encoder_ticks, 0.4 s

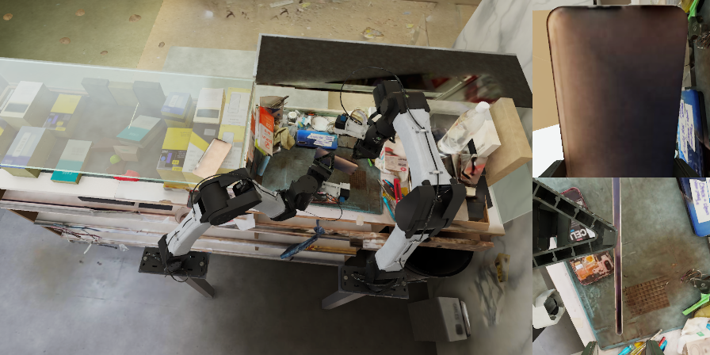R joints 9 103 105 -87 -12 -59, 333 -221 209, 6 22 -97, 93 -37 -3, 31. L joints -62 128 66 59 -32 90, 342 -149 128, 86 -50 -5, -3 6 -100, 67. Camera -182 26 982, 46 2 -89, 9 -100 2
2153,3216,3244,1059,1907,1380,31,1338,3500,2795,2714,1682,3074,67

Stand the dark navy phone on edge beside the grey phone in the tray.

2154,3207,3262,1046,1907,1367,32,1339,3488,2803,2720,1682,3075,27
